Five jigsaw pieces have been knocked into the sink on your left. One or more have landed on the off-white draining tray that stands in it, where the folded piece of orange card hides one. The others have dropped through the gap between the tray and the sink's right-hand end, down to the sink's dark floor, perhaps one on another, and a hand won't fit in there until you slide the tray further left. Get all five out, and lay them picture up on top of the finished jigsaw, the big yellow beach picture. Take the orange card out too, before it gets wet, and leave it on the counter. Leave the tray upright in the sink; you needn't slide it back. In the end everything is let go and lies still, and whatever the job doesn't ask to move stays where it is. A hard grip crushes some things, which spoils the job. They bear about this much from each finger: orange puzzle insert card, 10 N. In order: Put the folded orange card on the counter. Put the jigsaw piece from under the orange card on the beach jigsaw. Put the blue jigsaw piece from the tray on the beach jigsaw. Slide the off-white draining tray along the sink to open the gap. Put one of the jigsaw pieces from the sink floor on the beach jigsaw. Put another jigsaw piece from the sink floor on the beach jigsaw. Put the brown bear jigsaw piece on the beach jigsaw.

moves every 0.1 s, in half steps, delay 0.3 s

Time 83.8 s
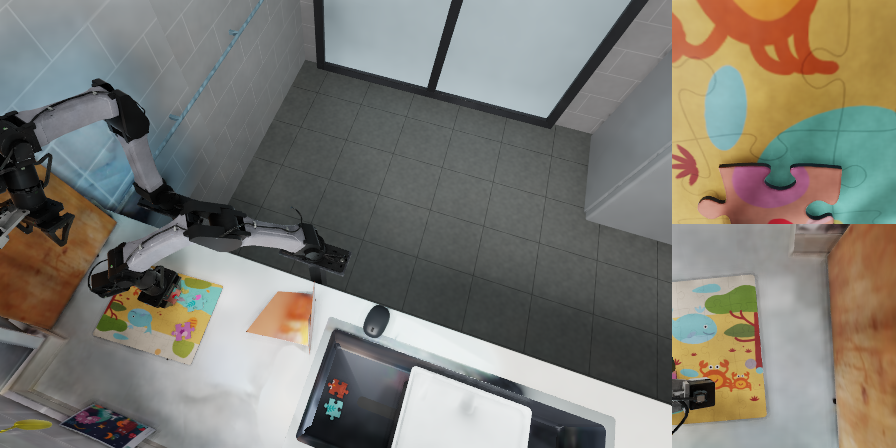C565 R333713338486589456407503536092 L382782324511599498536498593058

L497508499
L497474499499500503515
L500440500500500500515
L500440500500500500508
L502446499
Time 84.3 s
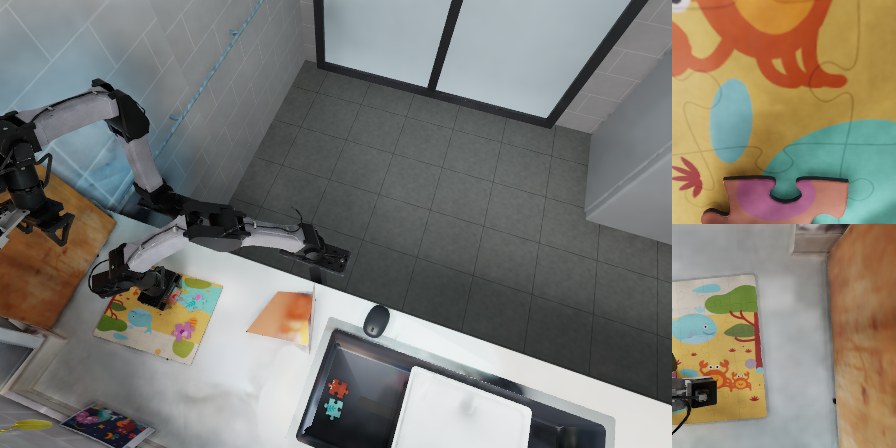C565 R333713338486589456407503536092 L381783324510599498536499593065

L510466502
L514472503
L510472502
L510472502
L504472500
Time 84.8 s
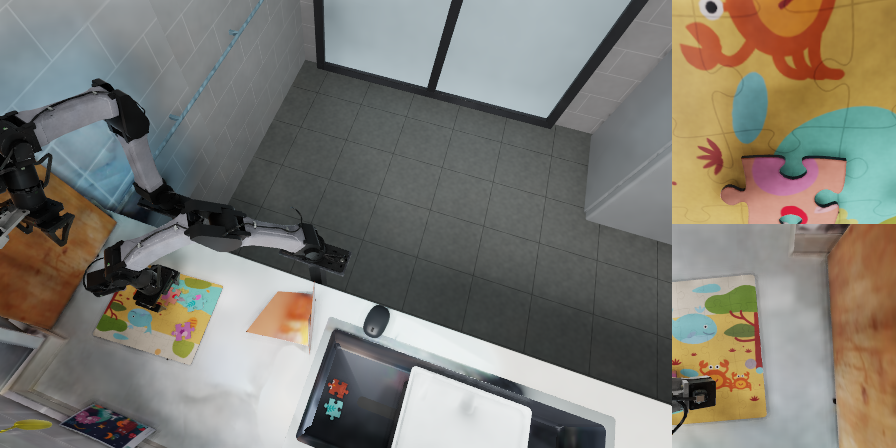C565 R333713338486589456407503536092 L380779323509600497536499593072

L500476500
L497480499
L499486498
L497488499
L497488499
